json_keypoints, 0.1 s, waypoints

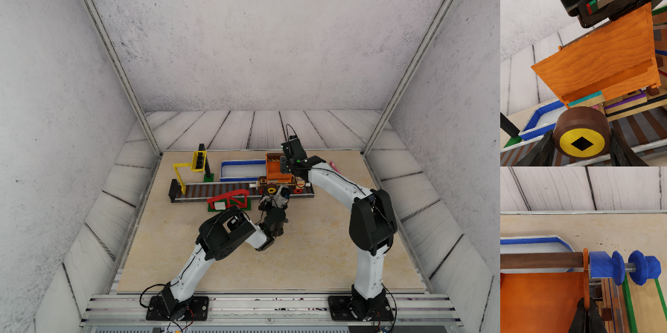R 508 -110 180, 74 -2 -67, 0 -100 3, 4. L 409 -26 115, 100 3 0, 3 -91 -42, 51. Camera -125 54 880, 66 1 -75, 0 -100 -1
{"right": {"points": [418.8, -107.0, 260.5, 507.5, -97.8, 179.3, 507.5, -121.5, 180.1]}, "left": {"points": [289.1, -29.8, 115.2, 410.0, -58.6, 100.2, 408.1, 6.2, 130.0]}}

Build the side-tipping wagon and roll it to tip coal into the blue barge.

{"right": {"points": [418.5, -107.5, 259.2, 506.6, -100.4, 177.4, 506.6, -120.4, 178.1]}, "left": {"points": [292.1, -31.4, 104.6, 412.2, -42.5, 95.6, 411.9, -15.2, 108.9]}}
